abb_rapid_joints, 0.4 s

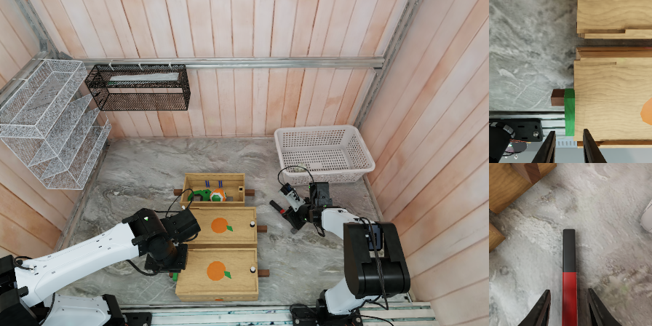R joints 1 90 39 -7 -25 -34, 340 -231 37, 48 43 -77, 66 -75 -1, 38. L joints -54 76 62 -75 -1 -54, 126 132 123, 1 -1 -100, -2 -100 1, 25. Camera -119 -62 882, 63 -1 -77, -2 -100 0
T_ROB_R: MoveAbsJ [0.8,89.7,38.9,-7.1,-24.9,-33.6], vmax, fine, tool0;
T_ROB_R: g_MoveTo 37.5;
T_ROB_L: MoveAbsJ [-54.4,75.9,61.7,-74.6,-0.6,-53.5], vmax, fine, tool0;
T_ROB_L: g_MoveTo 24.7;

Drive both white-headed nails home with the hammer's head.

T_ROB_R: MoveAbsJ [1.0,92.3,36.8,-1.5,-24.5,-33.0], vmax, fine, tool0;
T_ROB_R: g_MoveTo 38.4;
T_ROB_L: g_MoveTo 25.9;
